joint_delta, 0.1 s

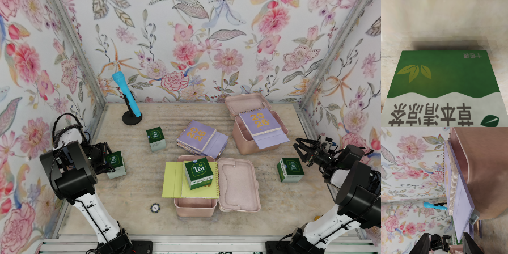R joints -36 98 38 38 -73 69, 373 -376 165, 78 62 -11, -9 -6 -99, 33. L joints 31 114 83 -65 26 -77, 333 414 69, 14 -43 -89, 94 33 -1, 77. Camera -128 67 886, 63 0 -78, 0 -100 0

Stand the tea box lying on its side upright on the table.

R500500500500500500499 L501515505499523504495
